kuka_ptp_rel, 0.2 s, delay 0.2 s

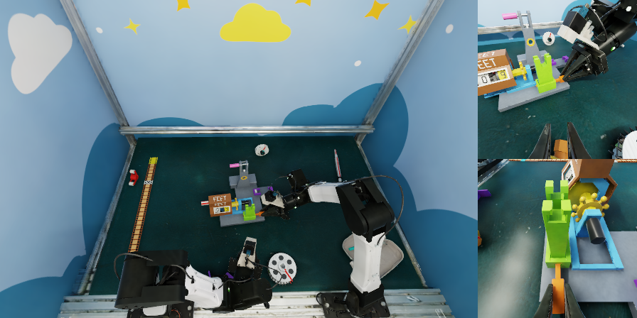R joints 24 119 63 -15 -57 -68, 319 -43 33, -12 84 -52, 99 13 -2, 12. L joints -87 95 27 24 -67 -39, 168 22 89, 93 -25 -28, -26 -97 -2, 16. Camera -112 78 906, 63 -3 -78, -2 -100 2

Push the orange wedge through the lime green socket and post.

R: PTP_REL {A1 0.71, A2 0.17, A3 0.39, A4 -0.07, A5 -0.09, A6 0.01}
R: GRIP(0.0)
L: GRIP(16.1)
